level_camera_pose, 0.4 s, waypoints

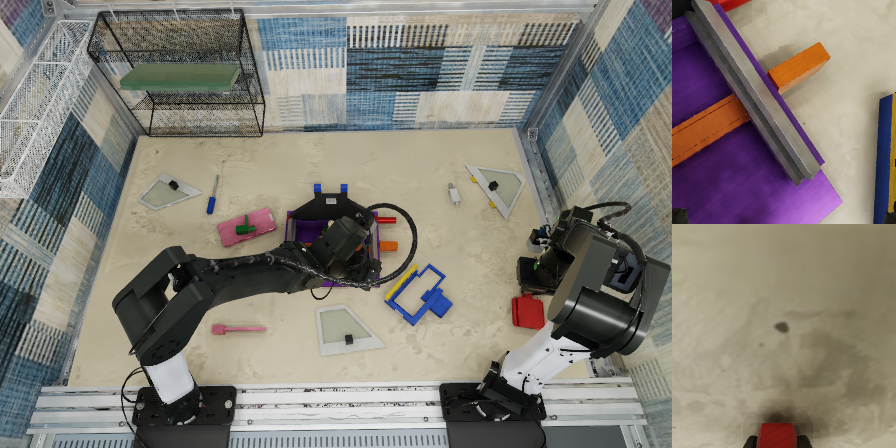R 427 881 342, -1 100 -1, 98 1 -18, 16. L 42 821 387, 47 78 41, 80 -17 -58, 85. Camera 898, -2 86 51, 100 2 0
R607720335499600499598501482016 L510705347547578541580483442085

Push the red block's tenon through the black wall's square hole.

R600709346492598516596512475000 L515694347556562555583461459085
